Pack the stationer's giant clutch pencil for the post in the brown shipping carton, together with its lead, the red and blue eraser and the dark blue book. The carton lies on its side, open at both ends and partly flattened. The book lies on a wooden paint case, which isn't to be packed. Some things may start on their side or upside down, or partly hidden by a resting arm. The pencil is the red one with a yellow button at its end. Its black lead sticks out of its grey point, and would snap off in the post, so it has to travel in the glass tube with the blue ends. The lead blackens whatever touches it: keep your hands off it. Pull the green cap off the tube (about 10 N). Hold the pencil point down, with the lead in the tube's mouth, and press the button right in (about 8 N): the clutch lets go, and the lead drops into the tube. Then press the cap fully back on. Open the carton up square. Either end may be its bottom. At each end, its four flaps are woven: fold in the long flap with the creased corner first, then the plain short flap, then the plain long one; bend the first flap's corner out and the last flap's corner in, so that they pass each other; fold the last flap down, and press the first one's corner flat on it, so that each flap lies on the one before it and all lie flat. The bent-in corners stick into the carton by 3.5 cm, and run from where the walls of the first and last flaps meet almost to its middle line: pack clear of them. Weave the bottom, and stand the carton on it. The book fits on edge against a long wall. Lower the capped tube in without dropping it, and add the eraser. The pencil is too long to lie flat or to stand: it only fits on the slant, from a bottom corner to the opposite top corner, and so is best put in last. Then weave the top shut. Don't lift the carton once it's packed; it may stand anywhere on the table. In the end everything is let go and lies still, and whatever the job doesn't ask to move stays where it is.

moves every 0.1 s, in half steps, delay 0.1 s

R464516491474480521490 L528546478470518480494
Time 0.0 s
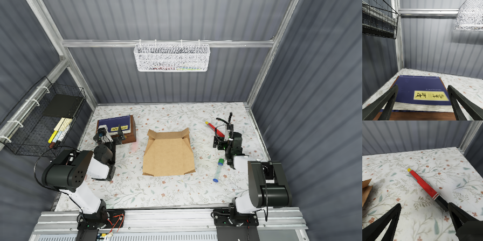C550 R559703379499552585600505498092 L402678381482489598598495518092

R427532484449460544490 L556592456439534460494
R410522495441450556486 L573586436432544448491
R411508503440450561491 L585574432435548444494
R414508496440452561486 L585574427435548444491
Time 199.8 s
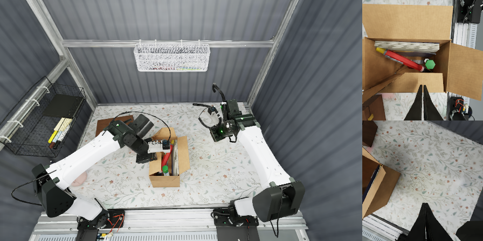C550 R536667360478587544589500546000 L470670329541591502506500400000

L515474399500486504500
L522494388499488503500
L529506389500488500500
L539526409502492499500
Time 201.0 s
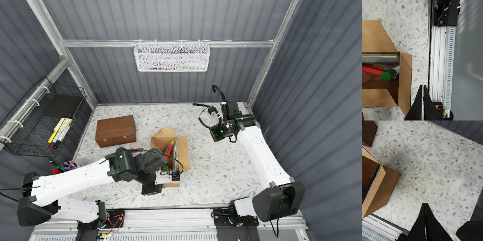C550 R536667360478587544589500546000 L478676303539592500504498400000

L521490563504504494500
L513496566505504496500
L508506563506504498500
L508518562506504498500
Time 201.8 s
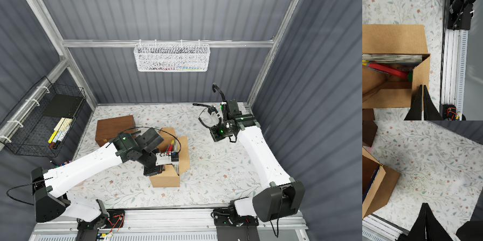C550 R536667360478587544589500546000 L478676321543590502505500400000

L506570532502500506500
L494562513497504510500
L485554495493506516500
R491500495501488502500 L463514493493506514500
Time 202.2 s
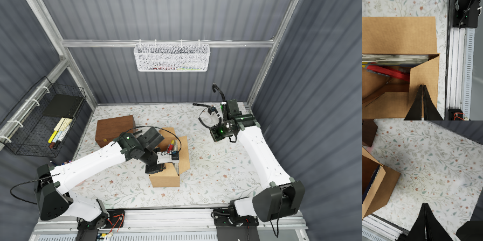C550 R536667360478587544589500546000 L479680323543590501503500400000

R484500491501478502500 L440482496493504514500
R473500476501458504500 L428450508496506510500
R465502462502442506500 L432420512503508501500
R461502451503430507500 L431424526505510496500
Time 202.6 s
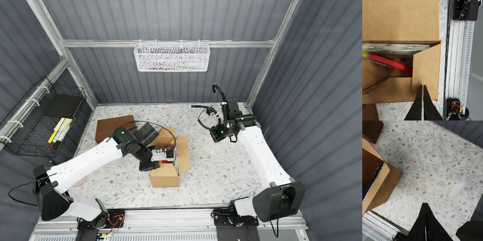C550 R534666359472586541582499558000 L469674326539592500503499400000

R459506445503424507500 L423446533506512498500
R456512440500420506500 L415478545501510502500
R456516438499420507500 L417494551499510503500
R456516438497420508500 L418500554498510501500
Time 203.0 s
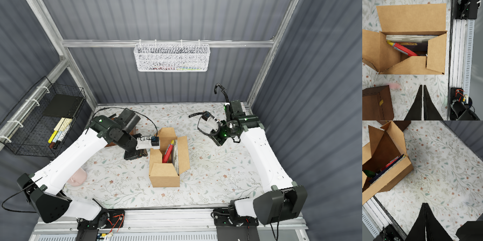C550 R530665352457584532557497582000 L455665334541591505505503400000

R456516440497420508500 L422504559498512501500
R457514442495420509500 L422506559496512501500
R457512442497420508500 L425504560498512501500
R456510449495426509500 L424504567497506499500
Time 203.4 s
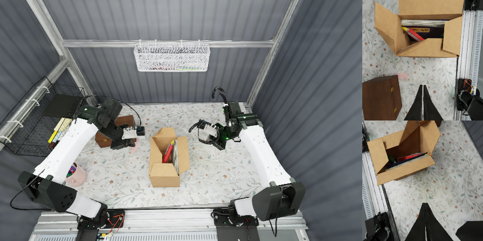C550 R525666346447584516524496597000 L440664346540591507506505400000

R456508455493434509500 L424504574497500499500
R462508466491454510500 L453508549
R474508474490472508500 L483512522495504498500
R484508476490486506500 L504514499493506499500
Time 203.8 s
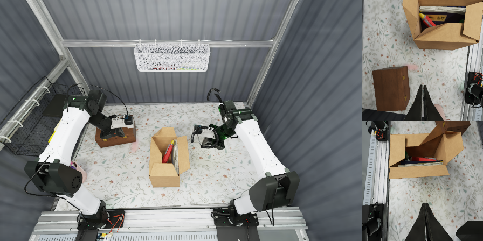C550 R521666343444583504500494600000 L429663356540591509509506401000

R485506480490490506500 L509512496495506498500
R486506482489494504500 L508512499495504498500
R487506484489494504500 L509512501495504498500
R487508484487496505500 L509512501495502498500
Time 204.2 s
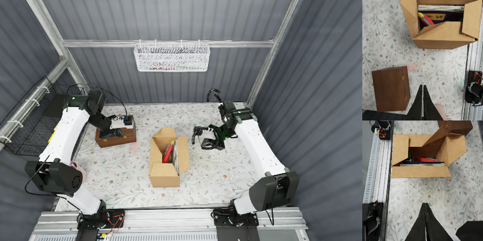C550 R521666343443582504498494600000 L429663355540591509508506400000

R487506484487496505500 L509512501495502498500
R487506484487496505500 L509512501495502498500
R487506484487496505500 L509512501495502498500
R488506486489496504500 L509512501495502498500
R488508486489496504500 L509512501495502498500
R488508486489496504500 L506512500494502500500
R488508486489496504500 L506512500
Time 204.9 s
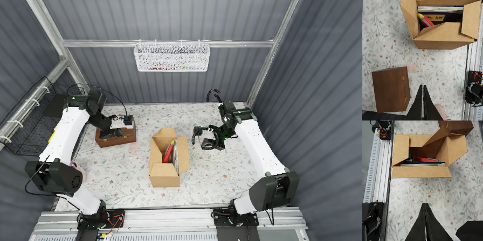C550 R521666343444582503497494600000 L430663355541591508507506400000

R488508486489496504500 L504512500
R488508486489496504500 L502508499
R488508487489496504500 L500506500
R492508490491498504500 L500506500
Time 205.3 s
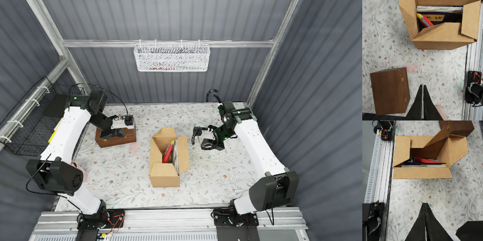C550 R520666342443582502496495600000 L430664355541591507507505400000

R495506493493498503500 L500506500
R498504494 L500506500
R500504494 L500506500
R500504496 L500506500
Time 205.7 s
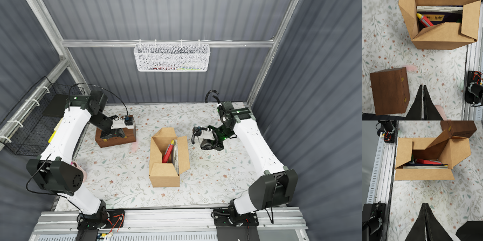C550 R520666341442581499495497600000 L430664355541591506507504400000

R500504496
R499504498
R499504498
R484524509500504500500
R466542518505506502500
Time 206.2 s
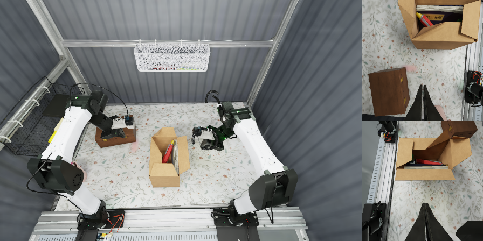C550 R520666341441581499495498600000 L430664355541591506506504400000

R455562512503506501500
R454564510500508500500
R457552505499510498500
R458542502499510496500
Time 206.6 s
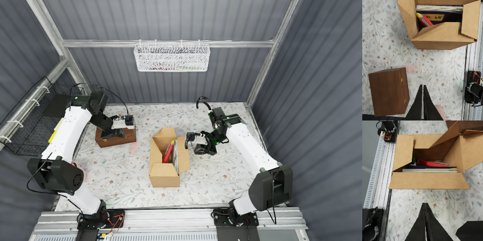C550 R512676340441581495493501600000 L430664355541591506506504400000

R457522500500510496500
R456504503500510496500
R456488509503510497500
R457478515504512499500
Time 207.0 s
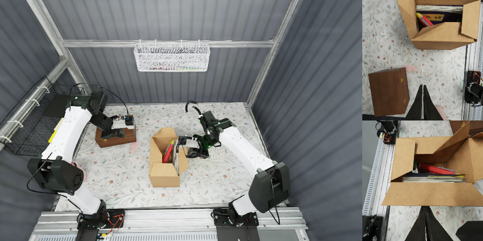C550 R505679337442581494493503600000 L430664355541591506506504400000

R451472522506512500500
R445476524506510500500
R442486523506510500500
R439494525507510501500
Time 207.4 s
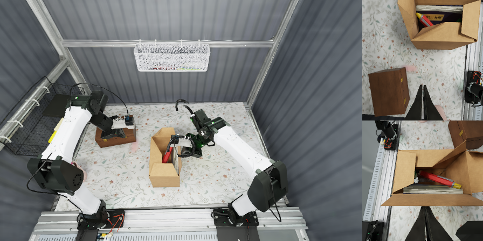C550 R496675337442581495493502600000 L430664355541591506506504400000

R441506524508508503500
R441514524509508505500
R447524523509508505500
R453532523509506505500
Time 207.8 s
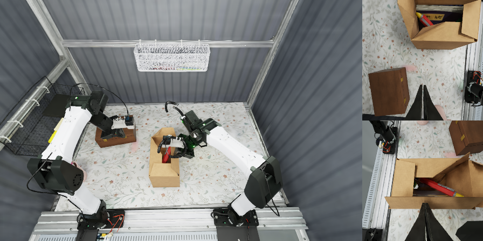C550 R487677337441581496493500600000 L430664355540591506506504400000

R467550515504506500500
R480562508499506496500
R504560494492506486500
R529556480486506476500
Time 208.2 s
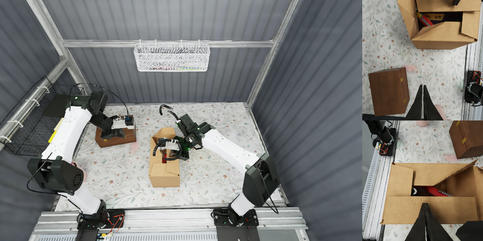C550 R484681337440580496492500600000 L430664355540591506506504400000

R534518493488506470500
R536488505490506465500
R532472515495506467500
R523450521500502474500
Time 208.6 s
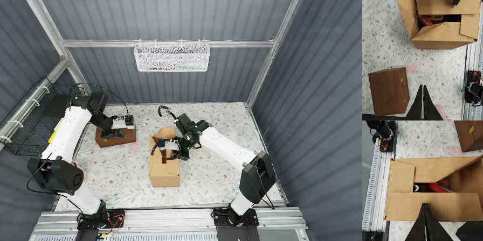C550 R486679338449585493494505600000 L430664355540591506506504400000

R521440520501498476500
R517454517498498479500
R509460527500496489500
R502466532497494499500
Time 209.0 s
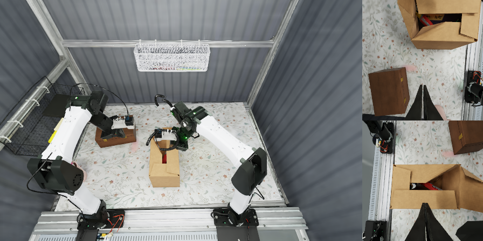C550 R485668341453588493492503600000 L430664355540591506506504400000

R490460545501492508500
R491470564496494521500
R496484575489494530500
R499500561487496527500
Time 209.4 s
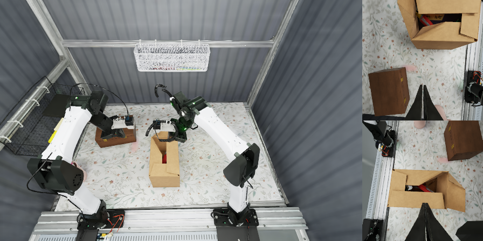C550 R483662351446584492489502599000 L430664355540591506506504400000

R494506561483494533500
R488502561481492540500
R486498577483494543500
R494506587481498540500
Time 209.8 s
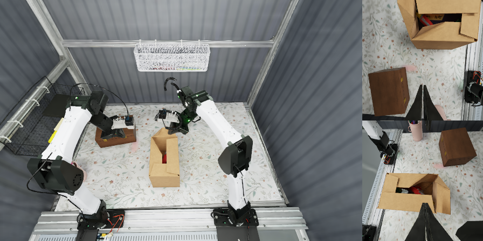C550 R482664360435574485487508599000 L430664355540591506506504400000

R499508563486498529500
R497514557494500517500
R495518558501504508500
R496522575508508503500
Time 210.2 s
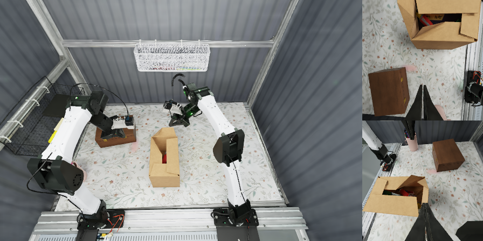C550 R482666374425564484487510599000 L430664355540591506506504400000

R494534561512512487500
R496542543514516471500
R500544526515520457500
R497540520521520451500
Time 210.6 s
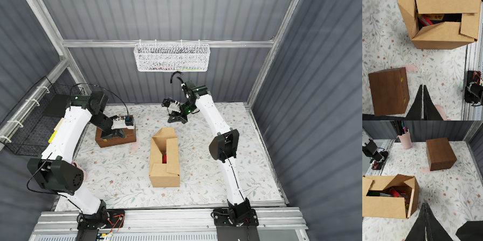C550 R481670380430571491492505600000 L430664355540591506506504400000

R491532499518514454500
R490526485513510458500
R498522484505508470500
R506516489500506478500
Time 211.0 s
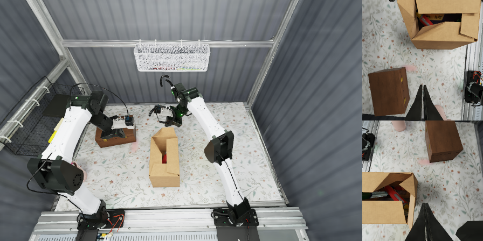C550 R476675376445583495492500600000 L430664355540591506506504400000

R516508496502510478500
R517506495506514476500
R509508484509512473500
R495506465511508474500
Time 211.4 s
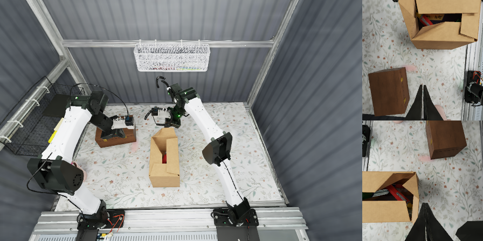C550 R477677374452588496494501600000 L430664355540591506506504400000

R496488458513506484500
R510478460513506495500
R520486468511508500500
R517500472508508503500
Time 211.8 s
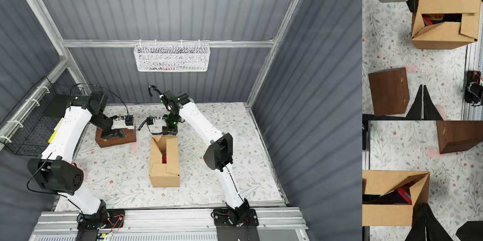C550 R476678365459591497491500600000 L430664355540591506506504400000

R511518478507508501500
R506532483504508500500
R507540480503506497500
R511544478500506496500
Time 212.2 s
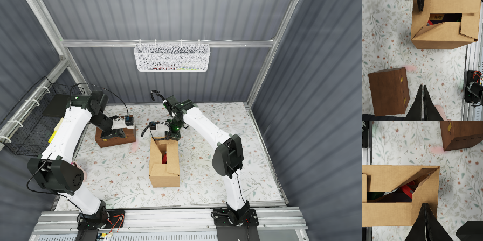C550 R478682360458591498493499600000 L430664355540591506506504400000

R519534471494502491500
R525526466490500487500
R535498475488504487500
R549472482491506488500
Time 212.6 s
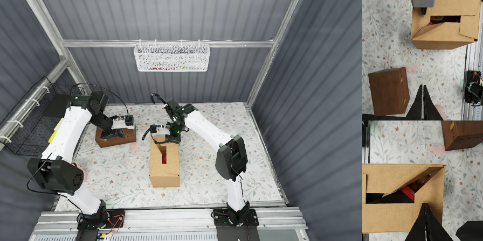C550 R479683359457590499493498600000 L430664355540591506506504400000

R552458485494508490500
R559438502501518497514
R564424520510528503507
R559428524512528504500
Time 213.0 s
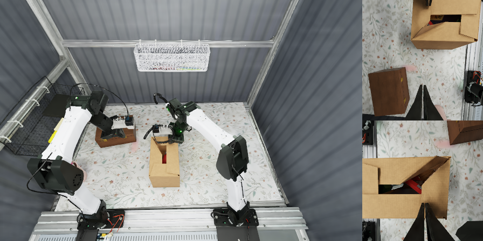C550 R485678356460592496497503600009 L430664355540591506506504400000

R564442520510536504500
R570462513508544503506
R580480511504552500514
R583486514504558500511
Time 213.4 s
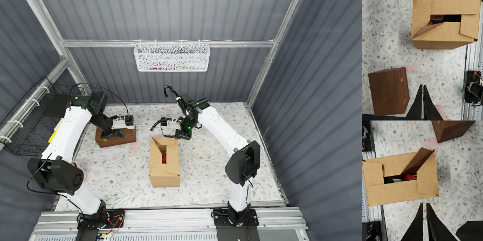C550 R493672357458590504511501599010 L430664355540591506506504400000

R577486521507560501511 L500500504500496500500
R578490523508560503508 L499498509502490499500
R579488524510560503512 L529502508499492498500
R579488524510560503508 L559504507499494498500
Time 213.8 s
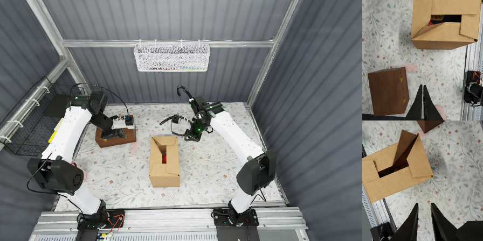C550 R507671357460590515539502592028 L431665355540591506508503400000

R577486525510560503511 L582504506498496501500
R579488524510560503508 L587508508
R579488524510560503511 L582508512498496501500
R575490521510558503508 L574506513500498500500
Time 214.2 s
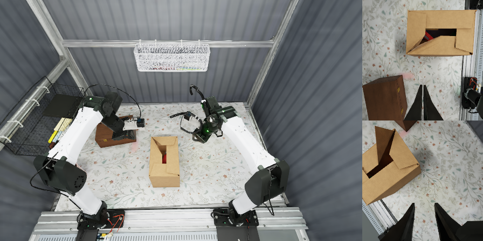C550 R518669358464590526561502579041 L445666353540592501504500400000

R558490522509546501500 L554500515
R554490521509544501508 L529492519506494498500
R552490522509542501507 L508486520508492499500
R555494519509540501500 L502484521510494498500
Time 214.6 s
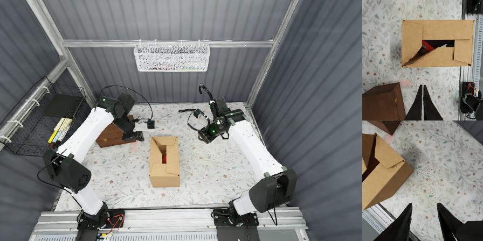C550 R524668358468589532573502568050 L452668353540592498503497400000

R545492516511532500500 L501484519510494498500
R539490517510528498508 L501486519507496497500
R535492516510524498508 L502486516507496497500
R536492516510524498500 L502486516507496497500
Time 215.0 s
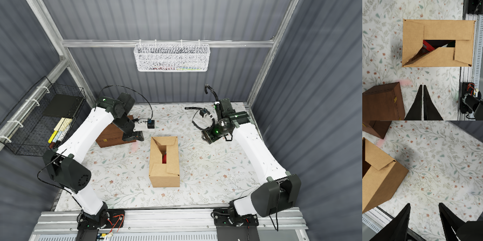C550 R529668359471589536581502558059 L452668353539592499504497400000

R538492515510524498500 L502486516507496497500
R536490514510522498500 L502486516507496497500
R536492514510522498500 L502486516507496497500
R531494513510518498500 L502486516507496497500
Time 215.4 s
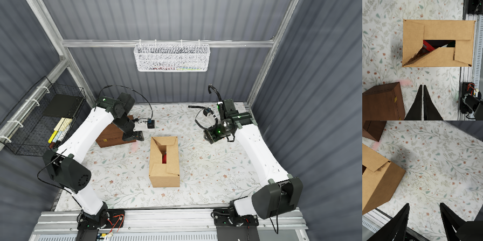C550 R532668359473588538585502553059 L452668353539592499504497400000

R525494514507516497500 L502486516507496497500
R519494516509512496500 L502488514507496497500
R517494515509512496500 L502494510
R517494515509510496500 L500496506
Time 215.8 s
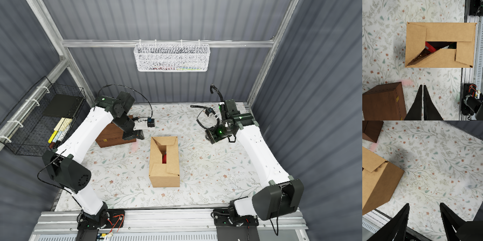C550 R534668358474588539586502551059 L452667354540591501505499400000

R517492515510510498500
R515492516510510498500
R515494516508510499500
R514494514508510499500
R514494514508510499500
R514494514508510499500
R514494514508510499500
R514494514508510499500
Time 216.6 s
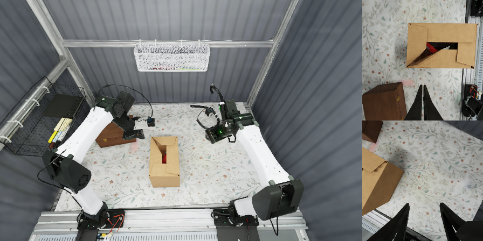C550 R534668359475588540587502550059 L453667355541591502505500400000

R513494512507508497500
R510494509506506498500
R507496506
R503498503
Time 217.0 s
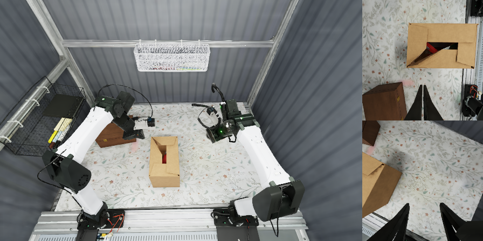C550 R535667360476587543588501547059 L453667355541591502505500400000

R503498503
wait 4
L513524506502498499500
L529548514506496498500
L529552512504496499500
L537552507500498500500
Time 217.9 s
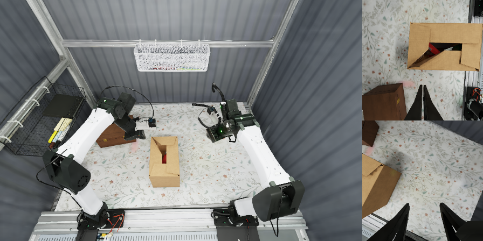C550 R536667360477587543588500547059 L455672356541591503507500400000

L542544503498498501500
L551538503498498501500
L556534505
L557536514498500501500
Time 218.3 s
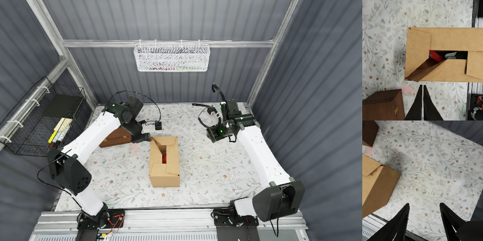C550 R536667360477587543588500547059 L461674356542591505506503400000

L554540517
L540546514497500503500
L527552509496500506500
L509562501492500512500
